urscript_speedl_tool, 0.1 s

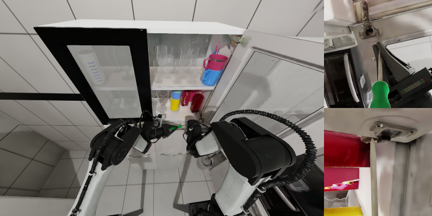R 219 531 384, 32 36 88, 12 90 -41, 5. L 95 530 339, 95 3 32, 10 -97 -21, 19. Camera 582, 1 72 70, 100 -2 0

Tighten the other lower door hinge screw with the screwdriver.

speedl(in_tool([0.000, 0.000, 0.000, 0.00, 0.00, 0.00]), a=5) # right
rq_move(248) # right
speedl(in_tool([0.000, 0.000, 0.000, -0.02, 0.00, 0.34]), a=5) # left
rq_move(255) # left
